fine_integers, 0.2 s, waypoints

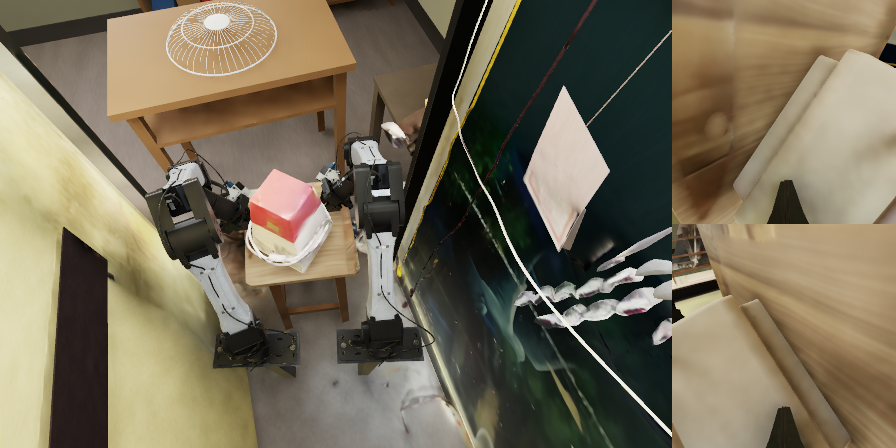R 361 -2 45, -31 74 -59, -1 -63 -78, 0. L 319 158 53, -10 -71 -70, 24 -70 68, 0. Camera -133 -47 913, 46 -1 -89, -3 -100 -1
36146,-194,4475,-22243,-1599,3599,0,31865,15839,5262,23425,2311,-2348,0

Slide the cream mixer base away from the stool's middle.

31920,1562,4345,-21507,-1975,4128,0,28801,14589,5560,23401,2214,-3506,0
